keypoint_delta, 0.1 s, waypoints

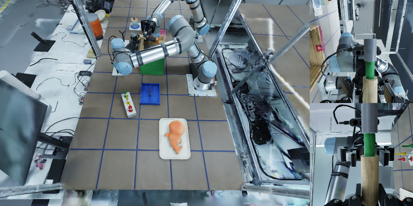R -54 657 936, -33 0 -94, 0 100 0, 24. L -106 660 924, 35 1 94, -1 -100 2, 46. Camera 1014, 3 87 48, 100 -3 0

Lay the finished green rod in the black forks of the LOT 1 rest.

R500499500500525500500477500 L503497506500506500500497500
